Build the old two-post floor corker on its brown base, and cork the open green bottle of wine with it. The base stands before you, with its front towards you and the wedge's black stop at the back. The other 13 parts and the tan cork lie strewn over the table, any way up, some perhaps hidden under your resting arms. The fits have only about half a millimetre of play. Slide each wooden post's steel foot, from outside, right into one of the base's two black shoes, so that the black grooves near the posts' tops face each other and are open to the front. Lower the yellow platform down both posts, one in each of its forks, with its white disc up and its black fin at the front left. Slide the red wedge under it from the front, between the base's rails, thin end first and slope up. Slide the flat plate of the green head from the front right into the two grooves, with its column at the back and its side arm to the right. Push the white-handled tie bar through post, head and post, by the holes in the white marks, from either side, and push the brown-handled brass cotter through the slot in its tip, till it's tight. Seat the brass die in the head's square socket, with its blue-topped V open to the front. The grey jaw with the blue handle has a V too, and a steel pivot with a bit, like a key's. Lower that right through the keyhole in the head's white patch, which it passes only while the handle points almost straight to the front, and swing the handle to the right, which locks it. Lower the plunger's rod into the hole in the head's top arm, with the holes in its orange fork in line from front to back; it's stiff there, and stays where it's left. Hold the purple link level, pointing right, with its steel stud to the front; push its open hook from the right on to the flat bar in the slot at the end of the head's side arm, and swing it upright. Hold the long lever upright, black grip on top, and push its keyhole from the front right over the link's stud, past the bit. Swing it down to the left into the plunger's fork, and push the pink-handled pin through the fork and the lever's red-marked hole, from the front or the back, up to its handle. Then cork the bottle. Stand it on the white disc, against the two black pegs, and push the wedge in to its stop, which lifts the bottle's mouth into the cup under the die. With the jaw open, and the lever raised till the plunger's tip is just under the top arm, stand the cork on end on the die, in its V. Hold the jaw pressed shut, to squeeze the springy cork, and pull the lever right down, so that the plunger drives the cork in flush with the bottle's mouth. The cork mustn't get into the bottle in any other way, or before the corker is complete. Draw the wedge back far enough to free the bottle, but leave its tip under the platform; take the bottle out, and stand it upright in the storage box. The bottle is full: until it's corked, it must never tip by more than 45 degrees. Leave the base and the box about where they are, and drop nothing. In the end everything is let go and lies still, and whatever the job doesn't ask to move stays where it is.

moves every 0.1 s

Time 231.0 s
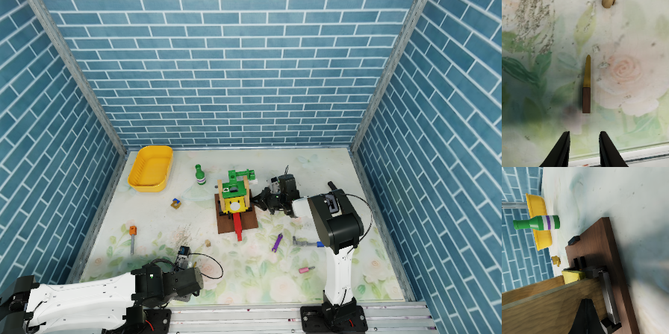C550 R497718385417547532545588486000 L445716306505593538598502482029

R495502502
R496502502
R496501501
R496501501
R496501500
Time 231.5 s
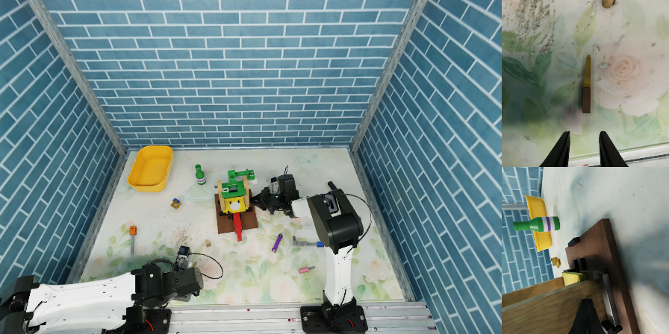C550 R497718386418547533545588486000 L445716306505593538598502482029

R496501500
R497501500
R498501500
hold
R499501499
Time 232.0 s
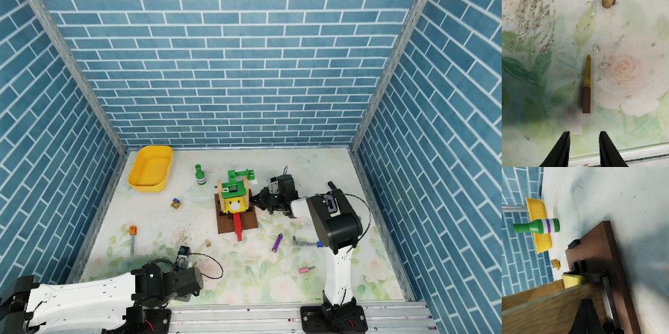C550 R496718386419547534545588486000 L445716306505593538598502482029

R499500498
R499500498
R499500498
R499500498
R499500498
R499500498
hold
L505507504500502498500
L509512507500503496500
L511515508500504496500
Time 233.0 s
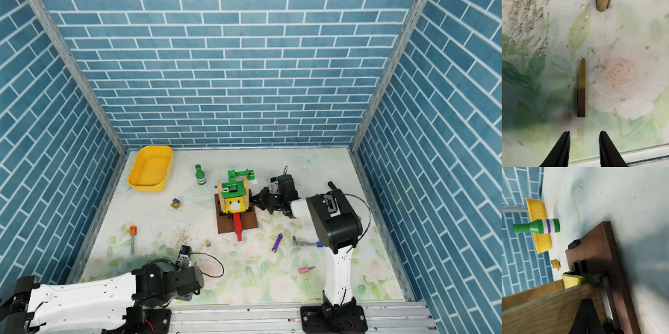C550 R496718386419547534545588486000 L446718307508592538598499481029

L506517507500504498500
L504516506500503499500
L502514505
L500513504
L500510503
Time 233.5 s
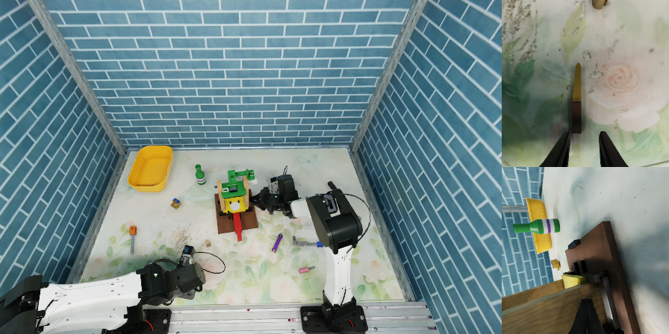C550 R496718386419547534545588486000 L448722309510592538598497480029

L498510502499501502500
L497511502498501503500
L495513501498501503500
L495510501
L496508500
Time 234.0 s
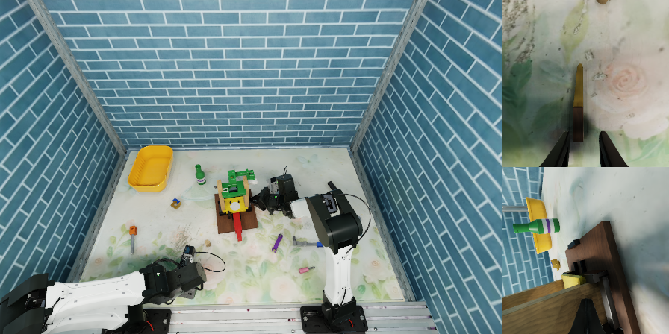C550 R496718386419547534545588486000 L447724310509592537598498480029

L497505500
L497505499
L496505499
L496505499
L497505499
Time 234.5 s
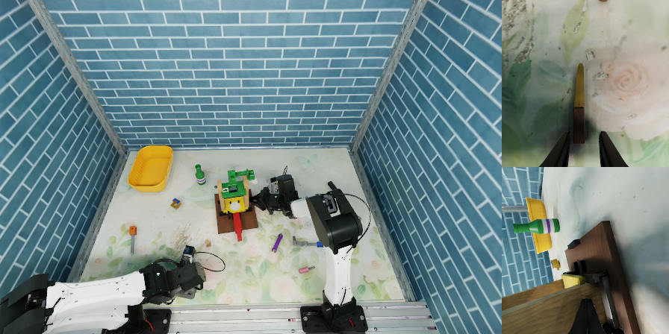C550 R496718386419547534545588486000 L447725310509593537598499479029

L498503500
hold
hold
L500500500500500500470
L500500500500500500470
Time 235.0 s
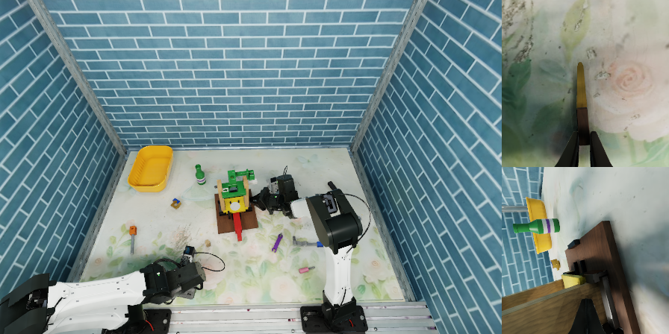C550 R496718386419547534545588486000 L446726310509593536598499479011

L500500500500500500488
L500500500500500500492
L500500500500500500492
L500500500500500500492
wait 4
R506498500 L499494502
R514496500 L499488505500500501492
R520494500 L498478508499501502492
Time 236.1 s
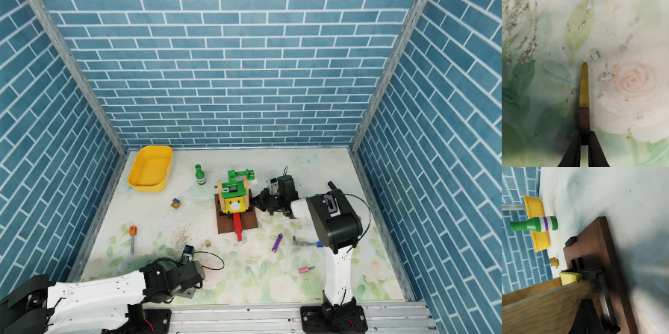C550 R497719384418548532545588485000 L446725311507593536598500479009

R526491502 L499468511
R537474506506503499500 L508457521502497501492
R547460508509503497500 L513451527503493501492
R546457508515503495500 L518455529504490502492
R539462506518502493500 L518462528505489502492
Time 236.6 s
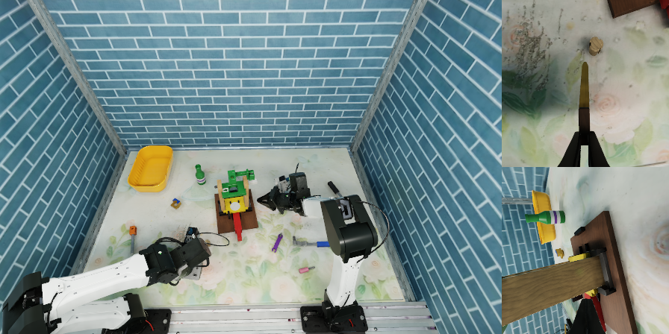C550 R506710381417546531545589491000 L452709320507592538599499485009

R531473502519501492500 L516468526505487503492
R524487503513502493500 L508478518504489502492
R524486505515503492500 L510478520505489502492
R526483506517503491500 L512476522505488502492
R529479505520504490500 L520471528506486502492
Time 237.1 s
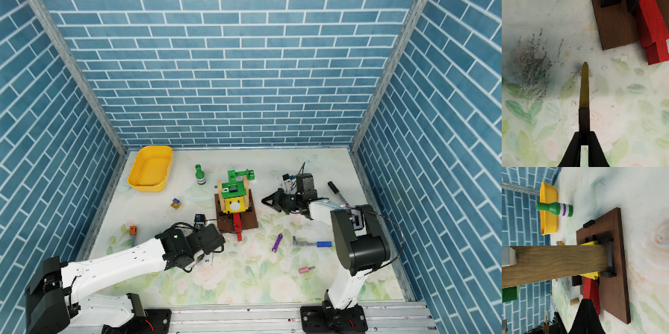C550 R509704376417546532550586506000 L460701328500591541600501496009

R527481510517505492500 L514476522506489501492
R527483509517505491500 L512478522506489501492
R528485508518505490500 L512479523505490502492
R530484505519505489500 L519476528505489501492
R532479503523505488500 L521476532506490500492
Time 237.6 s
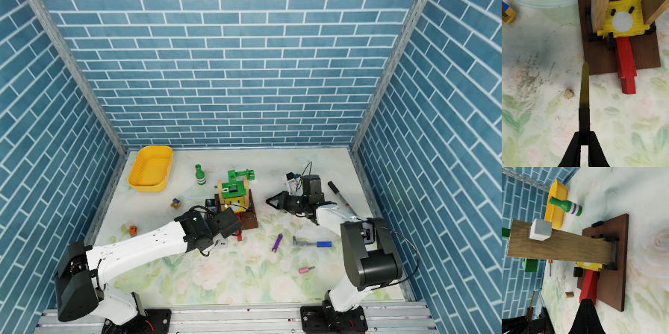C550 R513699372418545536554581523000 L470694337497589545600501506009

R534476502525504488500 L517477533506490500492
R531481505521505489500 L510482527505492501492
R532480504523505488500 L503487529504494501492
R533479501524504487500 L497491530503495502492
R536476497527504486500 L493493533503496502492
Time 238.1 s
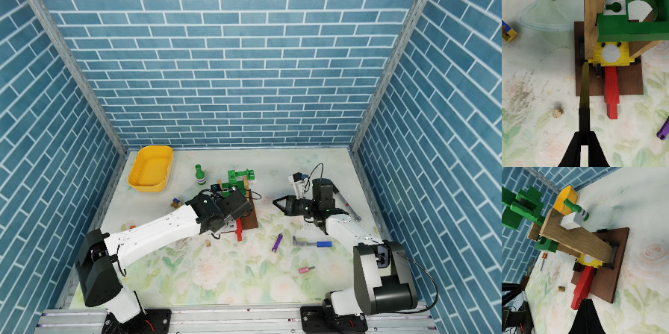C550 R519691366420541544559567544000 L474690349494588548599499514009

R537473497529503486500 L493494532503498502492
R535474495529503485500 L496494521
R534476493527502485500 L501493513
R532477491527502485500 L504493507
R530478491526502486500 L504494505
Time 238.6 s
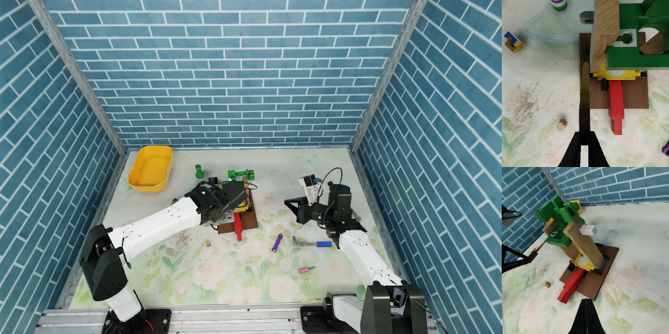C550 R528682360424535554565540565000 L471690355492587548599500516009

R524486496519503489500 L504494505
R522487497517504490500 L503495504
R522488498515504491500 L502497503
R523488497515505491500 L500499502
R521488501513505492500 L500499501
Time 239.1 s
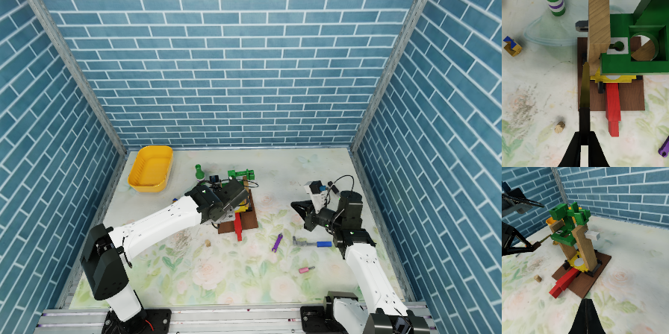C550 R532677356425531559565521573000 L472688356493587549599500515009

R518491502511506493500
R518493502509506494500
R519493502509507494500
R519492502510507494500
R518492502510506494500
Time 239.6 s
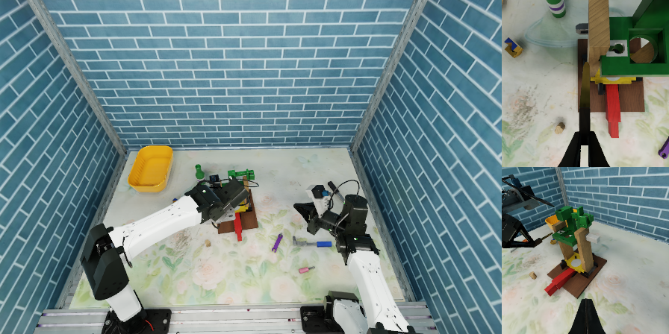C550 R534675353426528561565510575000 L472688356492586550599500515009

R518492502509506494500
R517493504507507495500
R516495506505507496500
R515497508503507497500
R515498509502507498500
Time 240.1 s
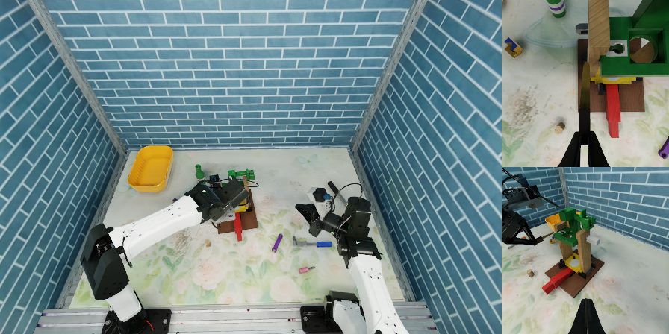C550 R534674352426527562565504576000 L472688356492586550599500515009

R515498509502508498500
R515498509502508498500
R512498508502507498500
R509498507502505498500
R506497505502504498500
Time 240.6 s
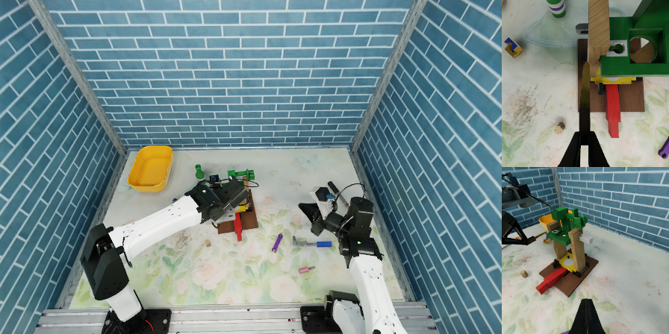C550 R537674353429528565568503573000 L472688356492586550599500515009

R504497504502502499500
R502497502
R500497501
R500498501
hold
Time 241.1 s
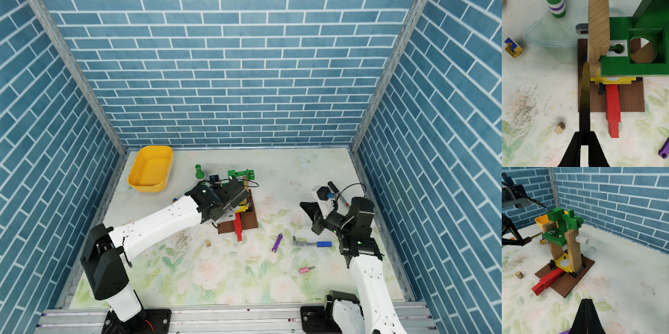C550 R538674354431527567570501572000 L472688356492586550599500515009

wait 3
L500501502
L499501505499501500492
L499501508
L499501510
L499502510498501500492
R499498499 L499502509
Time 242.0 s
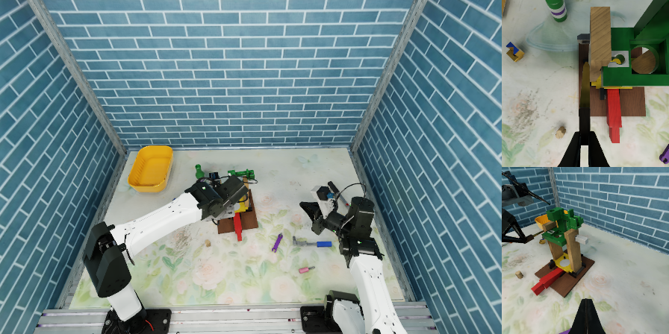C550 R538674354431527567570501572000 L471688359492586550599501516009

R499498499 L500502508497501499492
L499502508497501499492
L500503508497501499492
L499503508
L500503505
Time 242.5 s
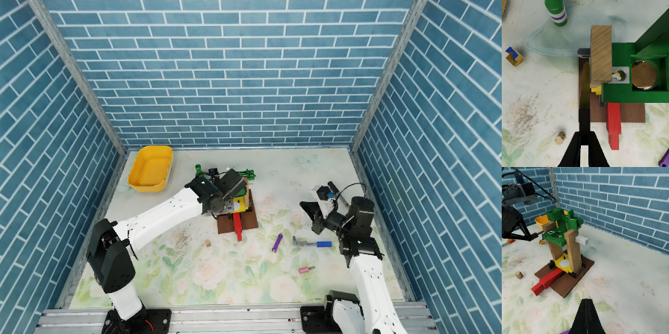C550 R538674354431527567570501572000 L471688363492587549599500517009

L500503502
L501503500
L501503499
L501503499
L501503500
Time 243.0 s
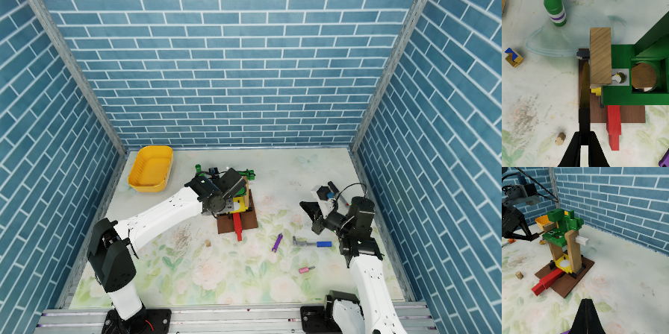C550 R538673354431527567570501572000 L471688363492587549599500516009

L500503500
L500502500
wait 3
L500501501
L500501502
L500501503
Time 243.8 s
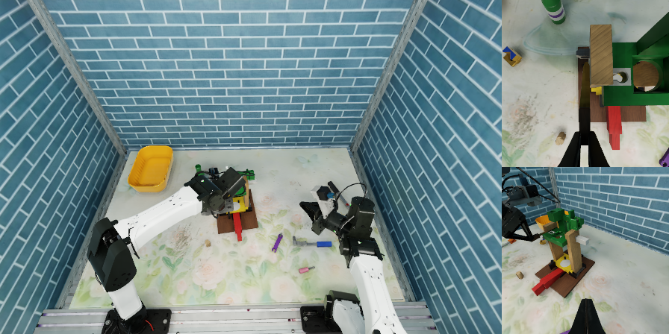C550 R538674354431527567569501572000 L471688363493588547599500515009

L499500504
L500499504
L500498504
L501497504
L501497505
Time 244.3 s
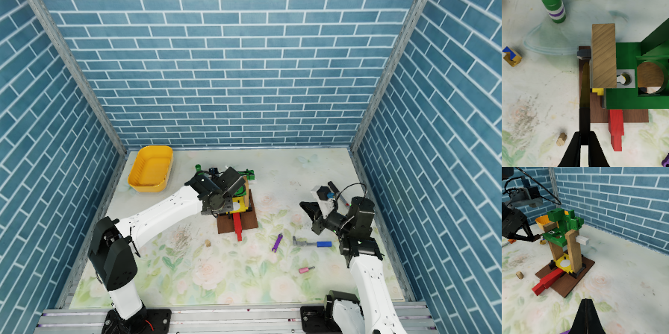C550 R538674354431527567569501572000 L470689364492588546599501515009

L501497505
L500497505
L501497504
L501496504
L502496503
L501496503
L501497503
L501497503
L501497503
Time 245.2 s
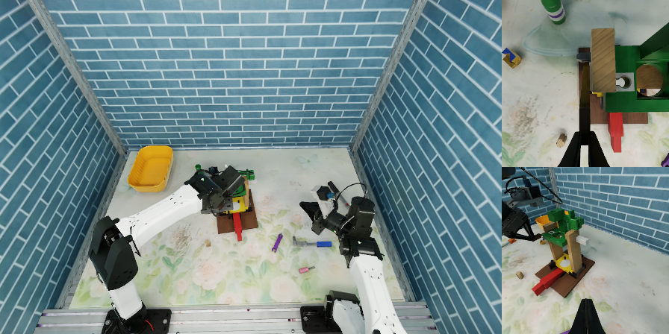C550 R538674354431527567569501572000 L470689364492588546599501515009

L501497503
L500498502
L500499502
L500499502
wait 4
L500499502
L499499502
L499498503
L499498503
L499498502
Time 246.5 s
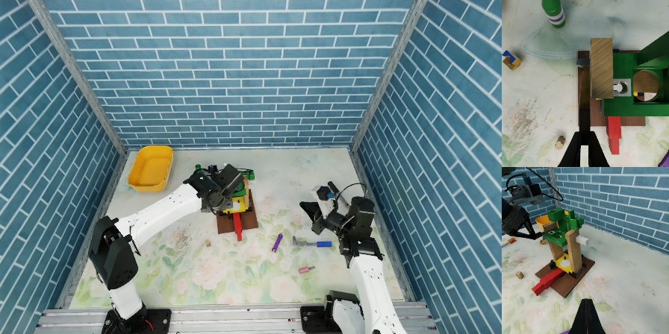C550 R538674354431527567569501572000 L470688366493588547599499516009

hold
hold
hold
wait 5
L500500501
L500500504
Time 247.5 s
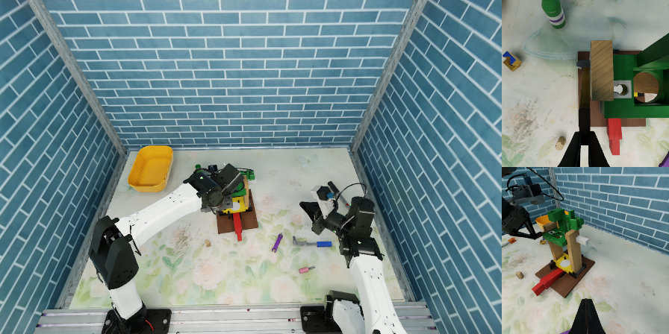C550 R538674354431527567569501572000 L470688366493588547599500515009

L499500507
L498501508
L498501509
L499500509
L499500509
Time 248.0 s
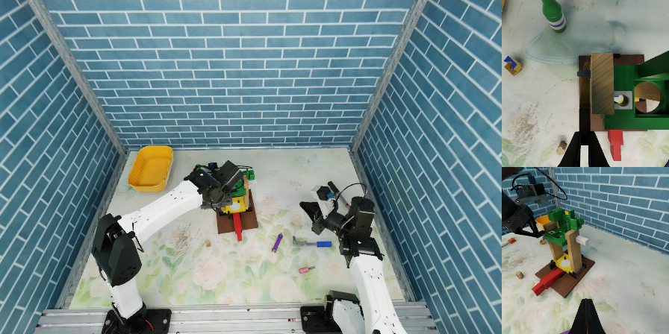C550 R538674354431527567569501572000 L469688369492588547599501515009

L499500509
L499500509
L499500510
L500500507
L500500504
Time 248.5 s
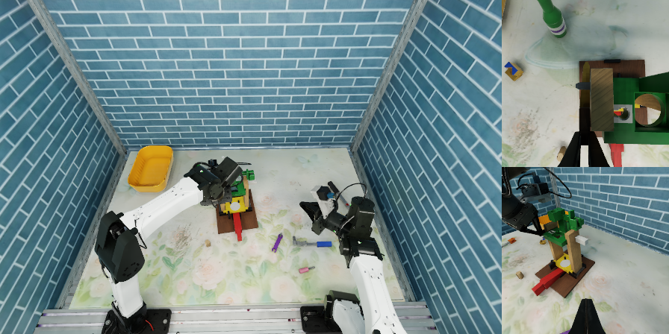C550 R538674354431527567569501572000 L469688372492588547599501515009

L501501502
hold
hold
hold
hold
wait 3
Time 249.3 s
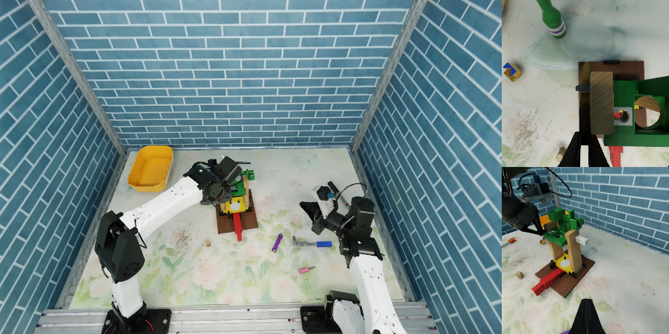C550 R538674354431527567569501572000 L469688372493588547599500515009

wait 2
L500500500500500500514
L500500499500500500508
L500500499500500500506
L499501498
L499501498
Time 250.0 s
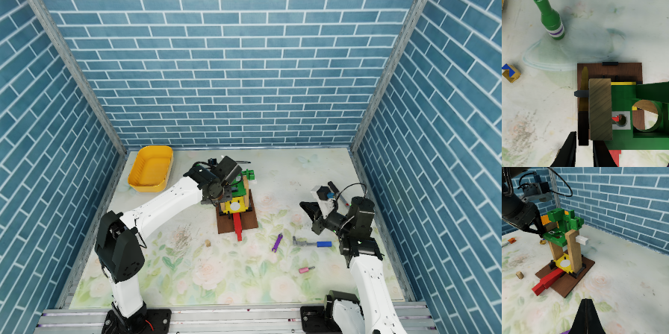C550 R538674354431527567569501572000 L469688373493587548599499515017

L499501497
L499501498
L499501498
L499501498
L499501498
L499501498
L499501498
L499501498
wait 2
L500500495502500500500
L501499490505500501500
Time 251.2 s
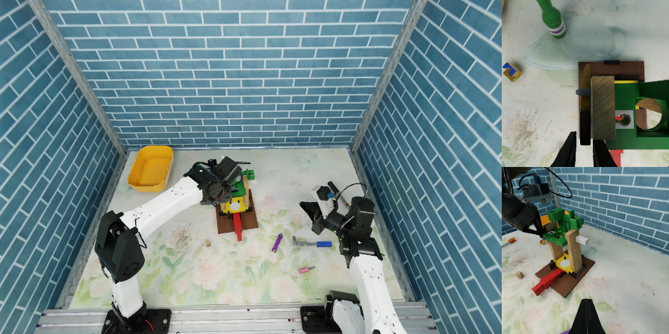C550 R538674354431527567569501572000 L469689372492588547599501515017

L501498487508499501500
L502489488511499499500
L503483495511498497500
L502485500517498498483
L502491502521497499483
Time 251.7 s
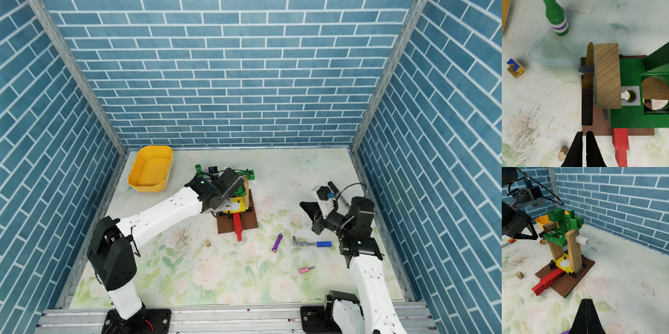C550 R538674354431527567569501572000 L469691366489584554599504514003

L501494501518498500495
L504490505521498498500
L504486509525497497500
L502488508528497498500
L504487510530498499500
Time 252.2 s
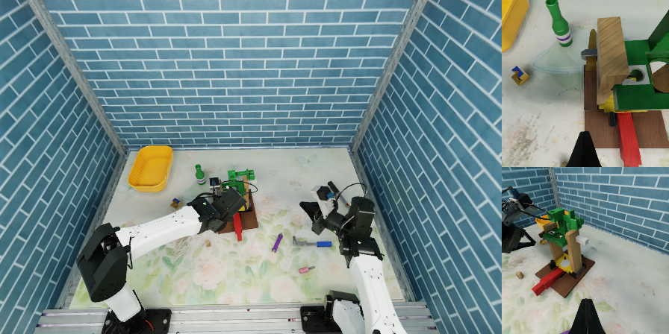C550 R538674354431527567569501572000 L468695364486571569599506514000

L505484512524498497500
L504480513518498496500
L504477511513498495500
L503480507509499496500
L501484504507499498500
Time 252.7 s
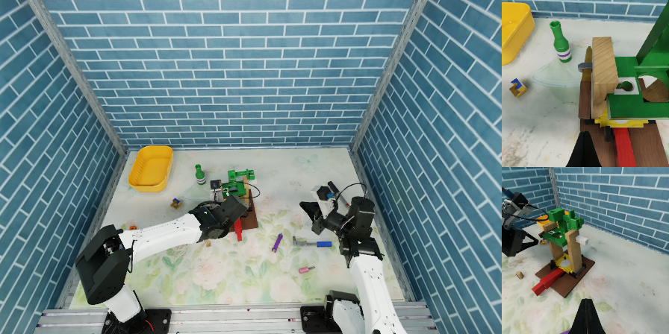C550 R538674354431527567569501572000 L469694367486560579599503516000

L501487503505500498500
L500489502504500498500
L500494500
hold
hold
